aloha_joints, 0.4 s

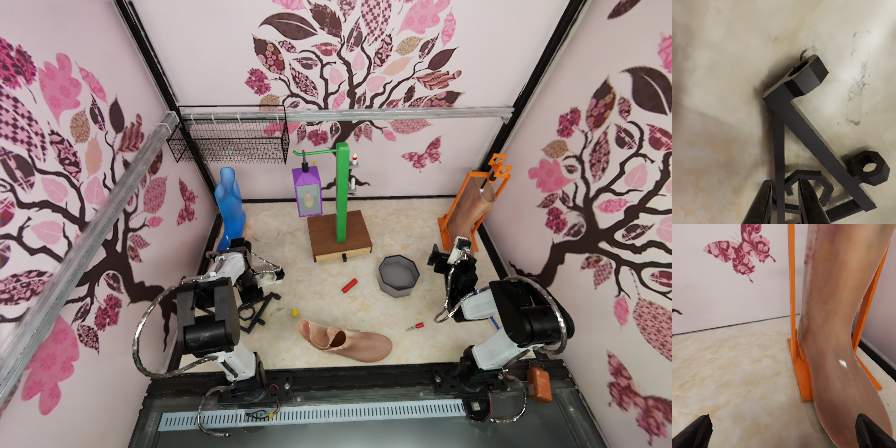R joints 3 91 15 65 17 6, 375 -334 129, 95 -25 -19, -26 -96 -4, 91. L joints 9 94 56 -52 2 73, 261 339 49, -2 -2 -100, -90 -44 2, 19. Camera -137 84 911, 64 -3 -77, -4 -100 0
[0.151, 1.642, 0.973, -0.915, 0.033, 1.278, 0.21, 0.052, 1.596, 0.262, 1.132, 0.302, 0.110, 1.00]

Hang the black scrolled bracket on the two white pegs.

[0.152, 1.647, 0.967, -0.894, 0.031, 1.281, 0.22, 0.052, 1.596, 0.262, 1.132, 0.302, 0.110, 1.00]
